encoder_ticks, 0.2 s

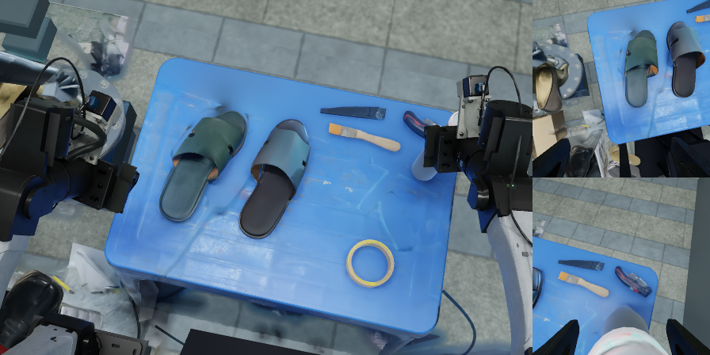R joints 8 99 80 -29 -5 -6, 469 -226 196, 66 19 -73, 28 -96 0, 78. L joints -2 69 80 -73 6 7, 268 284 268, 46 -12 -88, -19 -98 3, 92. Camera 54 -6 1075, 29 6 -95, 21 -98 0
2142,3170,2963,1720,1985,1977,78,2027,2838,2954,1220,2116,2131,92

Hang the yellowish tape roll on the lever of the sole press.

2139,3145,2958,1704,1984,1975,78,1875,2781,2820,1335,2085,2050,92
